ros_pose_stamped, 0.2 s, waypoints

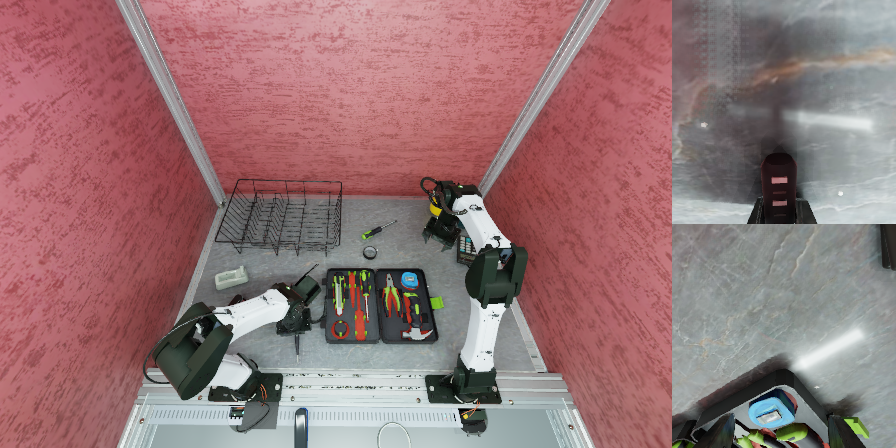R 413 -285 128, 0 0 -100, -58 -82 0, 55. L 158 180 13, 0 0 -100, 13 -99 0, 16. Camera -113 58 898, 62 0 -78, 1 -100 1
right_pose: {position: {x: 0.4125, y: -0.2854, z: 0.1277}, orientation: {x: 0.953, y: -0.302, z: -0.001, w: 0.002}}
right_gripper: {position: 0.0546}
left_pose: {position: {x: 0.1575, y: 0.1796, z: 0.0132}, orientation: {x: 0.998, y: 0.064, z: 0.002, w: 0.001}}
left_gripper: {position: 0.0156}

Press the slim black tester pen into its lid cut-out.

right_pose: {position: {x: 0.4127, y: -0.2854, z: 0.1279}, orientation: {x: 0.953, y: -0.302, z: -0.001, w: 0.002}}
right_gripper: {position: 0.0556}
left_pose: {position: {x: 0.1563, y: 0.1805, z: 0.0379}, orientation: {x: 0.998, y: 0.064, z: -0.004, w: 0.000}}
left_gripper: {position: 0.0000}
